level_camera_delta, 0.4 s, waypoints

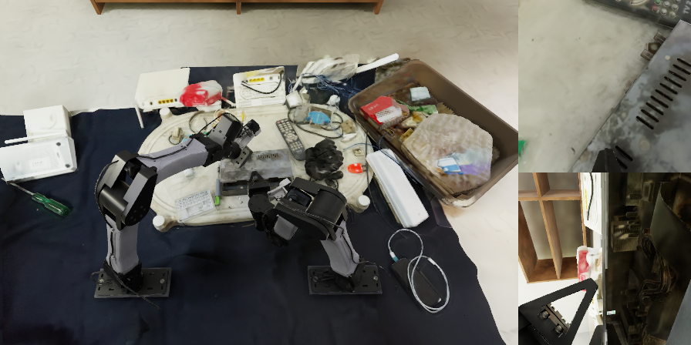R -6 857 439, -16 18 97, 2 98 -18, 2. L -37 849 520, 44 80 41, 69 -1 -73, 0. Camera 916, 1 89 46, 100 -1 0

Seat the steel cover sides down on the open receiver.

R500500500500500500498 L499515496499500502500
